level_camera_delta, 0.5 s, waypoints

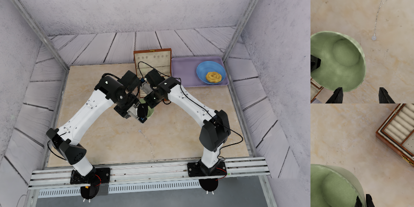R -38 768 411, -40 91 15, 67 17 72, 6. L -113 709 333, 18 98 7, -66 18 -73, 45. Camera 944, -1 88 47, 100 1 0

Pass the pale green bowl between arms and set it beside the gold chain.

R499498499500499501494 L502512498500499500501
